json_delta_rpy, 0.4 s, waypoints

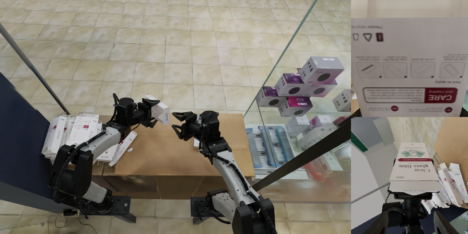R 302 -57 243, 58 76 -30, -47 2 -88, 57. L 392 26 188, 60 -72 -35, 49 -1 87, 81. Camera -129 -47 943, 54 -1 -84, 1 -100 2

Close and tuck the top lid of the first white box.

{"right": {"position": {"x": -3.6, "y": 15.3, "z": -1.9}, "rotation": {"roll": 2.3, "pitch": -0.2, "yaw": 6.1}}, "left": {"position": {"x": -0.1, "y": 0.0, "z": -0.1}, "grip": 0.84}}
